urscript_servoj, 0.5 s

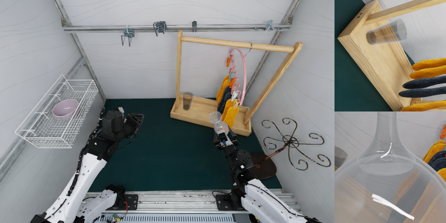R joints 21 41 9 38 14 -32, 289 -240 235, 99 10 11, 3 -86 51, 68. L joints -19 55 61 -31 8 -64, 300 179 316, 81 -42 -41, 16 -50 85, 45. Camera -130 40 866, 66 1 -75, 0 -100 -1
servoj([0.3587, 0.7088, 0.1562, 0.6579, 0.2517, -0.5633]) # right
rq_move(66) # right
servoj([-0.3312, 0.9660, 1.0720, -0.5355, 0.1334, -1.1250]) # left
rq_move(129) # left

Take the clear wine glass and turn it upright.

servoj([0.2917, 0.9266, 0.2679, 0.8613, -0.2133, -0.8304]) # right
rq_move(85) # right
servoj([-0.3876, 0.9964, 0.8592, -0.1440, 0.4474, -1.2652]) # left
rq_move(127) # left
